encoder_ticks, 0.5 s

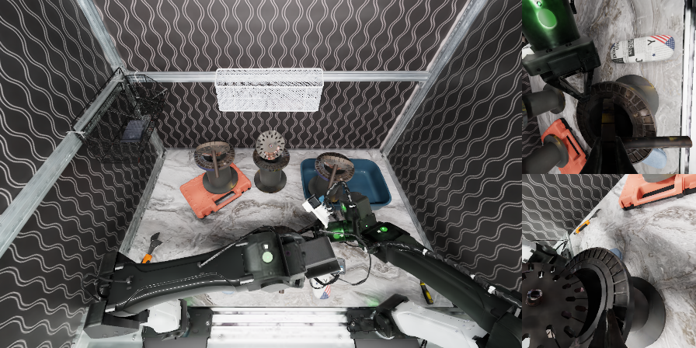R joints 27 68 39 -15 -48 6, 209 -57 176, 9 88 -46, 72 -38 -59, 1. L joints -80 89 91 -69 -21 21, 127 -26 244, 42 -28 -86, -89 5 -45, 12. Camera -55 57 800, 63 0 -78, 0 -100 0
2358,2818,2490,1882,1503,2114,1,1142,3060,3080,1264,1805,2291,12

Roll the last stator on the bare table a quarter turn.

2357,2830,2467,1849,1525,2112,2,1218,2826,2832,1543,1955,2422,0
